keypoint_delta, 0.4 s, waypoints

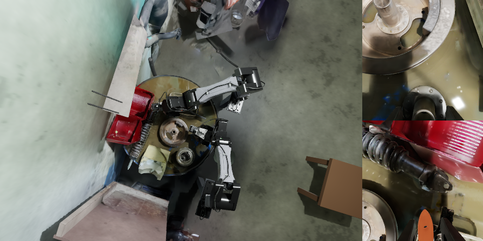R -87 1082 124, -56 83 -5, -11 -1 99, 29. L 92 1143 -3, -55 81 20, 37 2 93, 48. Camera 1177, 0 100 6, 100 0 0

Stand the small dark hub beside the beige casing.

R500500500500501504501501496 L500500500498500497501500506
